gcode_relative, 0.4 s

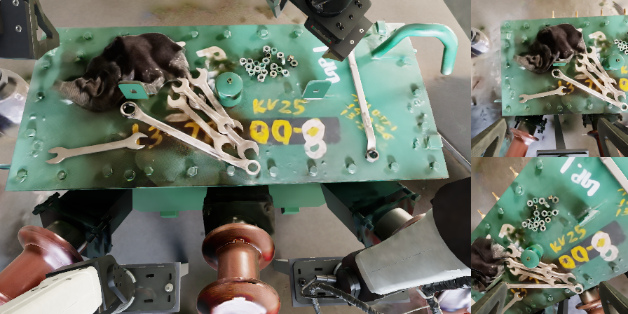R 374 -115 213, 28 4 -96, -62 -75 -21, 93. L 279 244 312, 47 -1 -88, -3 -100 0, 94. Camera 51 11 558, 33 -3 -94, -3 -100 2

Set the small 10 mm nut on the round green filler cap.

T1 G91 G1 X-8.3 Y-36.4 Z22.1 A1.4 B-2.2 C-4.7 S94.0
